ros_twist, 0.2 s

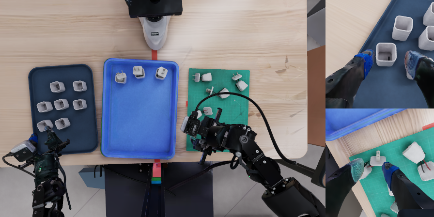R 197 -123 77, -4 35 -93, 89 -41 -20, 28. L 222 366 65, 76 38 -52, 44 -90 0, 40. Camera 298 -14 724, -3 -2 -100, -4 -100 2

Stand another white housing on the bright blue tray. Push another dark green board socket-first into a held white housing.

right_twist: {linear: {x: 0.011, y: 0.007, z: -0.104}, angular: {x: -0.09, y: 0.08, z: 0.00}}
right_gripper: {position: 0.029}
left_twist: {linear: {x: 0.009, y: 0.027, z: -0.088}, angular: {x: 0.01, y: 0.03, z: 0.05}}
left_gripper: {position: 0.040}
